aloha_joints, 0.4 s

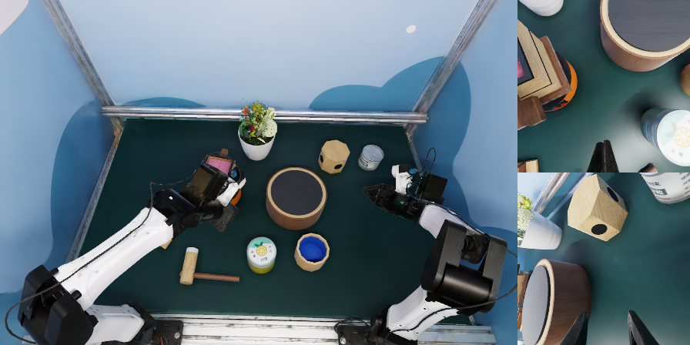R joints -22 99 52 -9 -48 8, 402 -334 94, 64 54 -55, 2 -72 -69, 36. L joints -35 79 64 -41 2 2, 290 94 173, 44 -34 -84, -62 -79 0, 0. Camera -80 7 901, 56 1 -83, 3 -100 1
[-0.607, 1.384, 1.125, -0.715, 0.044, 0.043, 0.00, -0.389, 1.719, 0.910, -0.163, -0.836, 0.145, 0.38]

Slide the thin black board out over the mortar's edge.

[-0.667, 1.643, 1.444, -0.829, -0.012, -0.023, 0.00, -0.441, 1.623, 0.753, -0.120, -1.064, 0.249, 0.37]
